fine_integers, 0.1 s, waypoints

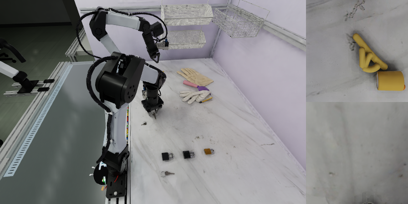R 171 -24 16, 0 -2 -100, 94 35 -1, 39. L 235 367 122, 32 5 -95, 14 -99 -1, 65. Camera 126 -501 615, 7 68 -73, 99 -10 0
17142,-2429,1603,17884,25724,-245,3901,23502,36739,12173,-30618,-2179,-5141,6453

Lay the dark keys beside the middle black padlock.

17006,-2687,977,17879,25723,-278,3950,23539,36810,12248,-30578,-2142,-5164,6364
